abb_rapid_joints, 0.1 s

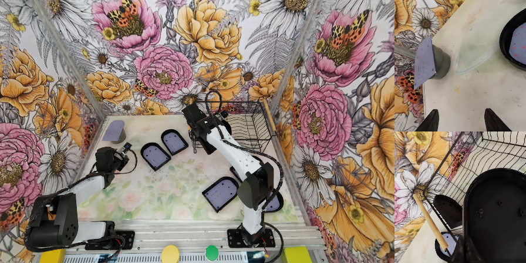R joints 35 105 109 -60 36 84, 424 -131 269, 71 -23 -67, -66 -56 -50, 4. L joints 2 78 32 13 -4 43, 381 330 102, 83 10 -54, -31 -74 -60, 55. Camera -125 -78 890, 64 0 -77, -1 -100 -1
T_ROB_R: MoveAbsJ [35.2,104.8,109.4,-60.2,36.4,84.1], vmax, fine, tool0;
T_ROB_R: g_MoveTo 3.7;
T_ROB_L: MoveAbsJ [2.4,78.0,31.8,13.4,-3.6,43.0], vmax, fine, tool0;
T_ROB_L: g_MoveTo 54.6;

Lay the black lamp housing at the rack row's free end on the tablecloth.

T_ROB_R: MoveAbsJ [40.8,113.5,110.3,-84.9,42.1,95.6], vmax, fine, tool0;
T_ROB_R: g_MoveTo 0.0;
T_ROB_L: MoveAbsJ [24.1,83.7,36.6,18.7,30.9,53.5], vmax, fine, tool0;
T_ROB_L: g_MoveTo 56.0;
